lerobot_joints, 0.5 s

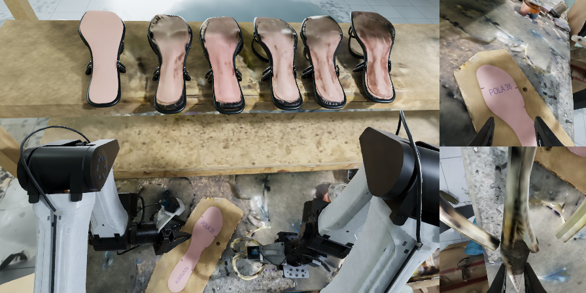R joints -25 123 22 10 -10 -109, 167 -224 110, 5 17 -98, 99 -12 3, 21. L joints -3 153 43 39 58 47, 274 25 96, 13 -85 -51, -90 -32 31, 46. Camera 62 -7 815, 56 -12 -82, -11 -99 7
{"right_j1.pos": -25.3, "right_j2.pos": 123.4, "right_j3.pos": 21.9, "right_j4.pos": 10.0, "right_j5.pos": -10.5, "right_j6.pos": -109.0, "right_grip.pos": 22, "left_j1.pos": -3.2, "left_j2.pos": 153.1, "left_j3.pos": 43.0, "left_j4.pos": 39.0, "left_j5.pos": 57.5, "left_j6.pos": 46.7, "left_grip.pos": 49}

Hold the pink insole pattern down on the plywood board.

{"right_j1.pos": -29.5, "right_j2.pos": 136.3, "right_j3.pos": 29.2, "right_j4.pos": 18.9, "right_j5.pos": 4.2, "right_j6.pos": -107.5, "right_grip.pos": 0, "left_j1.pos": -3.2, "left_j2.pos": 153.1, "left_j3.pos": 43.0, "left_j4.pos": 39.0, "left_j5.pos": 57.5, "left_j6.pos": 46.7, "left_grip.pos": 50}
